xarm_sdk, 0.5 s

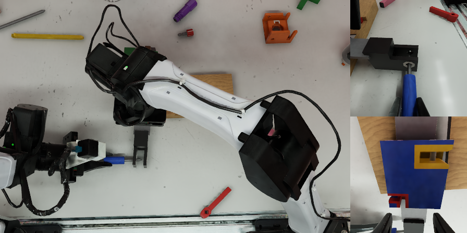R 250 36 67, 1 3 -100, -6 -100 -3, 50. L 167 114 28, 2 -88 -48, -100 -1 -2, 16. Camera 0 0 854, 31 -5 -95, -3 -100 4
right.set_servo_cartesian([250.2, 36.0, 67.5, -178.4, -0.6, -3.7])
right.set_gripper_position(467)
left.set_servo_cartesian([166.7, 114.2, 27.6, -177.8, -61.2, -91.4])
left.set_gripper_position(148)

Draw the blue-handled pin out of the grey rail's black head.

right.set_servo_cartesian([249.2, 34.9, 49.8, -179.7, 0.2, -3.7])
right.set_gripper_position(457)
left.set_gripper_position(0)
